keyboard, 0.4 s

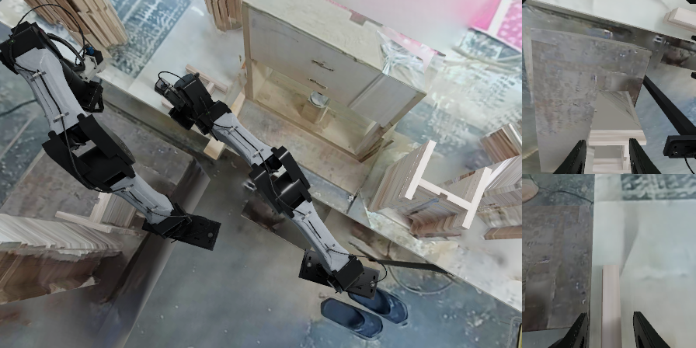R -247 932 412, -63 68 37, 51 1 86, 42. L -426 796 356, 0 100 -2, 96 -1 -28, 42. Camera 968, 0 98 22, 100 -1 0

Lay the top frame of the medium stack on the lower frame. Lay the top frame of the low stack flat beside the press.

R> d3 r34 s2 k1 l1
